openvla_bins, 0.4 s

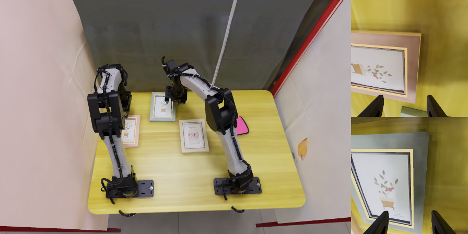R -13 -72 1058, -20 46 86, 98 14 16, 53. L -237 -24 1019, 5 63 77, 0 -77 64, 53. Camera 944, 1 -48 -88

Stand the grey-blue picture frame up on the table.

128 128 128 128 128 128 143 128 128 128 128 129 129 143
